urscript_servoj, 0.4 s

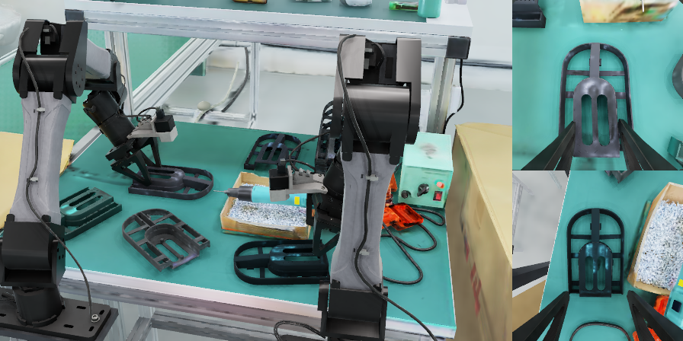R joints 4 89 55 -60 -20 -102, 230 -151 63, -10 35 -93, 97 26 -1, 83. L joints 10 131 99 -65 34 102, 416 214 26, 0 -56 -83, -100 0 0, 58. Camera -602 -235 664, 84 19 -50, 22 -98 0
servoj([0.0673, 1.5561, 0.9588, -1.0439, -0.3517, -1.7787]) # right
rq_move(26) # right
servoj([0.1768, 2.2807, 1.7330, -1.1303, 0.5910, 1.7824]) # left
rq_move(93) # left

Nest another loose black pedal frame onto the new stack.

rq_move(23) # right
servoj([0.1193, 2.1078, 1.6736, -1.0237, 0.6258, 1.3840]) # left
rq_move(129) # left
